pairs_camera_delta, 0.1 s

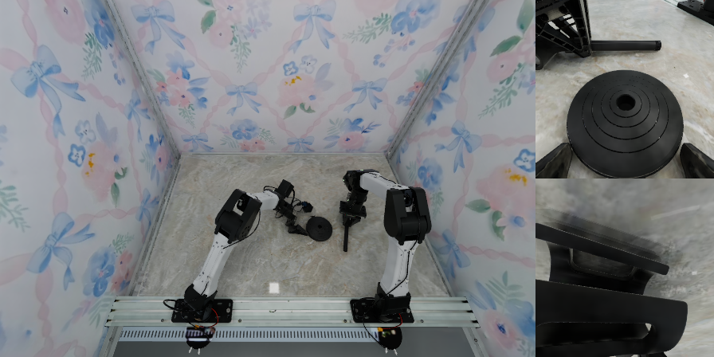R 341 193 958, -7 82 57, 97 20 -16, 24. L 177 197 959, 83 55 12, -38 71 -60, 92. Camera 883, 0 -63 -78

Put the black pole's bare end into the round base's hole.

R: position x=+0 y=-6 z=-9 rotation rx=+1.2 ry=+0.1 rz=-0.1 grip=-24 | L: position x=-8 y=-7 z=-4 rotation rx=-0.3 ry=+1.4 rz=-0.4
